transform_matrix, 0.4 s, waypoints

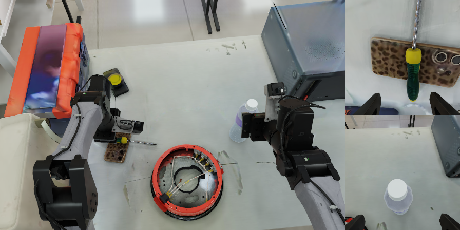R 361 -236 241, 80 -2 -60, -3 -100 0, 92. L 430 209 76, 14 -1 -99, -98 15 -14, 60. Camera 30 23 877, 49 -2 -87, -9 -100 -2
right matrix: 0.601 -0.026 0.799 0.361 -0.018 -1.000 -0.019 -0.236 0.799 -0.003 -0.601 0.241; gripper: 0.092
left matrix: -0.152 -0.978 0.139 0.430 -0.988 0.153 -0.006 0.209 -0.016 -0.138 -0.990 0.076; gripper: 0.060

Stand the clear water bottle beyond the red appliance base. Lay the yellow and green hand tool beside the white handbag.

right matrix: 0.600 -0.026 0.799 0.361 -0.018 -1.000 -0.019 -0.236 0.800 -0.003 -0.600 0.241
left matrix: -0.175 -0.979 0.103 0.428 -0.985 0.175 -0.004 0.206 -0.014 -0.102 -0.995 0.068
